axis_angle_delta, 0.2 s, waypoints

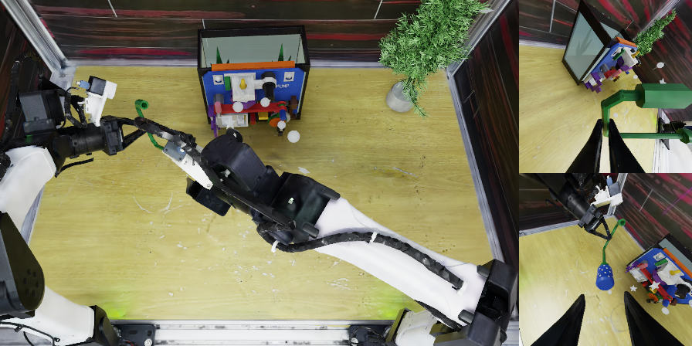R 279 91 276, 55 58 -60, 82 -52 24, 53. L 415 236 187, 46 -80 -38, -53 -59 60, 7. Camera 4 -5 857, 42 -1 -91, 0 -100 1

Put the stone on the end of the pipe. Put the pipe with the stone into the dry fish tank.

right position: -0.2 -0.1 0.2; rotation: 0.91 0.17 -0.37 0.2; gripper: 5.3
left gripper: 0.0
